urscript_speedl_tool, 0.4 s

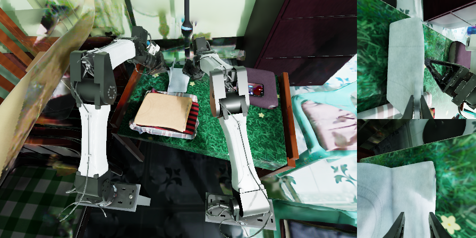R 13 634 627, -37 79 49, 85 49 -16, 34. L -87 569 597, 61 75 27, 78 -62 -2, 9. Camera 686, -5 87 49, 100 5 0

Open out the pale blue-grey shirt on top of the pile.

speedl(in_tool([0.001, -0.001, -0.001, 0.01, 0.00, 0.00]), a=5) # right
rq_move(165) # right
speedl(in_tool([0.000, 0.000, 0.000, 0.00, 0.00, 0.00]), a=5) # left
rq_move(255) # left
